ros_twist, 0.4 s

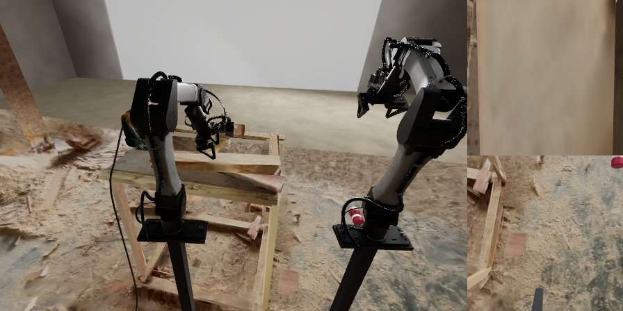R 272 -356 1004, 45 -1 -89, 0 -100 1, 94. L 286 203 849, 10 -38 -92, -99 6 -13, 93. Camera -511 97 1292, 86 4 -51, 4 -100 0

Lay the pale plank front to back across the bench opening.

right_twist: {linear: {x: 0.000, y: 0.000, z: 0.000}, angular: {x: 0.00, y: 0.00, z: 0.00}}
right_gripper: {position: 0.094}
left_twist: {linear: {x: 0.007, y: 0.002, z: -0.054}, angular: {x: 0.00, y: 0.05, z: 0.00}}
left_gripper: {position: 0.094}
